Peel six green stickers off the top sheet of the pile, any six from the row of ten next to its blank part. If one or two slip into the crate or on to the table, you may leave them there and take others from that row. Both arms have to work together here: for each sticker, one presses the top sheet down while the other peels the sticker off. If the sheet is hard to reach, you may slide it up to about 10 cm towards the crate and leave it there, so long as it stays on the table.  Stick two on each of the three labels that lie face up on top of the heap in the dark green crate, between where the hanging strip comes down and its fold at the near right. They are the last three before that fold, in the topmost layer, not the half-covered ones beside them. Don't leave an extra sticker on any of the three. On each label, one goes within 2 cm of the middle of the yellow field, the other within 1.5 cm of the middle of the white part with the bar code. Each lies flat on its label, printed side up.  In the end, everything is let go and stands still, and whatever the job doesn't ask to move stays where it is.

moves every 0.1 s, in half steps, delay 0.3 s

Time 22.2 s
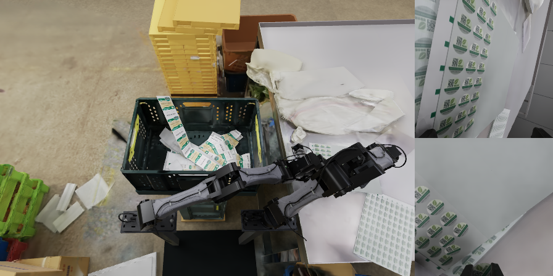C562 R641733325507600503565498424016 L623735342584547526545412514081

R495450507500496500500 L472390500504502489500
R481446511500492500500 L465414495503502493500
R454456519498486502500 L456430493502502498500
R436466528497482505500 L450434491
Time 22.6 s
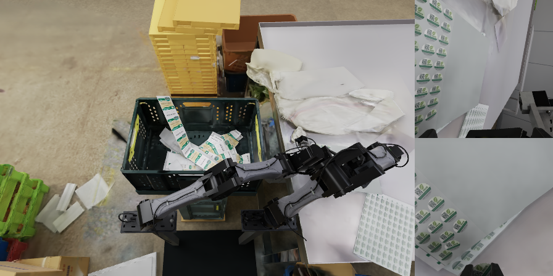C562 R642729324507600503566497425016 L621715343587541527539409513081

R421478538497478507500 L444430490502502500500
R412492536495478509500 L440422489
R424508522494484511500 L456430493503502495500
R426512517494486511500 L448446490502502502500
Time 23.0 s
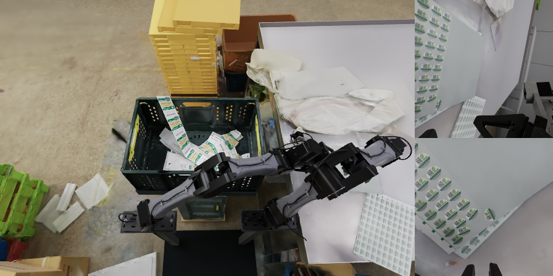C562 R638721328509599504570497429014 L613709342585545527542410514081

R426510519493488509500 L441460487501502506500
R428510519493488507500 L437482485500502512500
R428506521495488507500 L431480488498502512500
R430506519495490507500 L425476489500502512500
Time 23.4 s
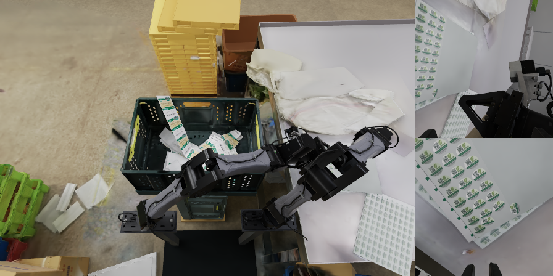C562 R627718334507600504578497438014 L603697340585545527543411515081

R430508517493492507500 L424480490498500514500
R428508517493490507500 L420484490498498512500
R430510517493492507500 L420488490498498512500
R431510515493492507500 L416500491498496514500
